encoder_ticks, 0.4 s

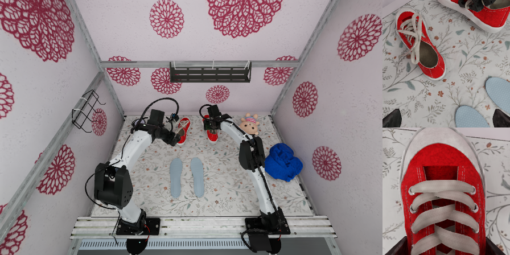R joints 23 146 131 -41 7 14, 581 -77 71, 57 11 -82, 14 -99 -3, 69. L joints -14 95 81 -40 16 21, 407 155 192, 48 -41 -78, -65 -76 0, 92. Camera -122 57 890, 64 0 -77, 0 -100 0
2307,3704,3534,1581,2124,2209,69,1890,3133,2966,1593,2233,2287,92

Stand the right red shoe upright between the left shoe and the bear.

2315,3750,3574,1559,2155,2227,29,1890,3133,2966,1593,2233,2287,93
